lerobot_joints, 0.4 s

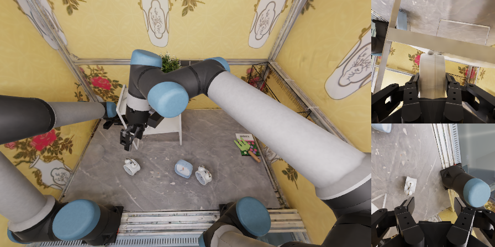R joints -147 -100 99 -87 -66 -218, 212 115 373, -26 31 -92, -90 27 34, 65. L joints -178 -73 113 -91 -164 -62, 461 213 214, -15 -97 -20, 97 -10 -23, 37. Camera -65 -63 799, 65 -2 -76, -2 -100 1
{"right_j1.pos": -146.6, "right_j2.pos": -99.9, "right_j3.pos": 99.2, "right_j4.pos": -86.7, "right_j5.pos": -66.4, "right_j6.pos": -217.9, "right_grip.pos": 76, "left_j1.pos": -178.4, "left_j2.pos": -72.5, "left_j3.pos": 113.3, "left_j4.pos": -90.5, "left_j5.pos": -164.4, "left_j6.pos": -62.4, "left_grip.pos": 44}

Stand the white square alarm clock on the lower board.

{"right_j1.pos": -146.6, "right_j2.pos": -99.9, "right_j3.pos": 99.2, "right_j4.pos": -86.7, "right_j5.pos": -66.4, "right_j6.pos": -217.9, "right_grip.pos": 76, "left_j1.pos": -178.4, "left_j2.pos": -71.9, "left_j3.pos": 113.5, "left_j4.pos": -91.0, "left_j5.pos": -164.5, "left_j6.pos": -62.5, "left_grip.pos": 0}
